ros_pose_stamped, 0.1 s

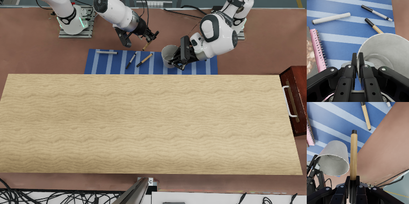R 254 15 252, -24 51 -82, -90 -43 -1, 14. L 343 113 147, -10 -71 -69, -99 0 14, 7. Camera 880 27 1034, -32 -1 -95, -1 100 -1
right_pose: {position: {x: 0.2544, y: 0.0147, z: 0.2517}, orientation: {x: -0.808, y: 0.508, z: 0.249, w: 0.160}}
right_gripper: {position: 0.0141}
left_pose: {position: {x: 0.3433, y: 0.1126, z: 0.1467}, orientation: {x: 0.668, y: -0.632, z: 0.228, w: 0.318}}
left_gripper: {position: 0.0067}

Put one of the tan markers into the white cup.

right_pose: {position: {x: 0.2613, y: 0.1074, z: 0.2756}, orientation: {x: -0.774, y: 0.462, z: 0.375, w: 0.218}}
right_gripper: {position: 0.0005}
left_pose: {position: {x: 0.3433, y: 0.1126, z: 0.1467}, orientation: {x: 0.669, y: -0.632, z: 0.227, w: 0.318}}
left_gripper: {position: 0.0002}
